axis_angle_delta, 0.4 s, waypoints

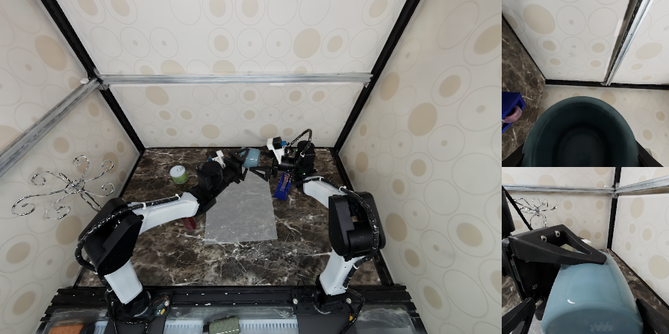R 421 -84 267, 21 98 -1, 98 -21 -1, 95. L 433 -49 262, 79 -62 -2, 2 -1 100, 74. Camera -58 -57 797, 64 -1 -77, -1 -100 1

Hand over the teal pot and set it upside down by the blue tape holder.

right position: 0.7 1.3 -0.1; rotation: 0.30 0.11 -0.95 1.8
left position: 0.0 0.0 0.0; rotation: 0.99 0.06 -0.08 0.2; gripper: 6.3
